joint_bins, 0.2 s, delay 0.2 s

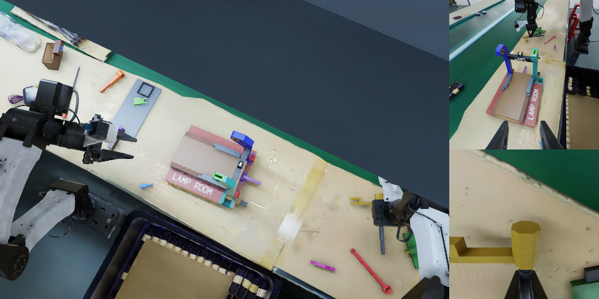R joints 5 109 74 -54 0 -21, 349 -355 36, 3 0 -100, 43 -90 1, 12. L joints 14 53 53 -77 65 78, 174 270 247, 32 -86 -41, -94 -33 -3, 36. Camera 64 -26 1053, 24 12 -96, 45 -89 0

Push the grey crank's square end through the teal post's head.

141 129 152 101 98 149 0 37 115 125 167 53 47 99
